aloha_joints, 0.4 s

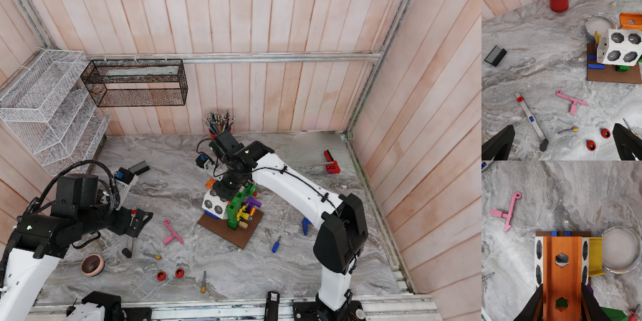R joints 42 103 101 -60 -5 -16, 317 -7 188, 23 36 -91, 85 -52 1, 33. L joints -12 49 62 -59 10 12, 231 229 240, 59 -31 -74, -47 -88 0, 100. Camera -115 -55 858, 63 -1 -77, -3 -100 -1
[-0.205, 0.850, 1.084, -1.033, 0.183, 0.201, 0.93, 0.733, 1.793, 1.771, -1.055, -0.093, -0.277, 0.31]

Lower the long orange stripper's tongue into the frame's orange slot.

[-0.205, 0.850, 1.084, -1.033, 0.183, 0.201, 0.92, 0.733, 1.796, 1.689, -0.989, -0.090, -0.276, 0.16]
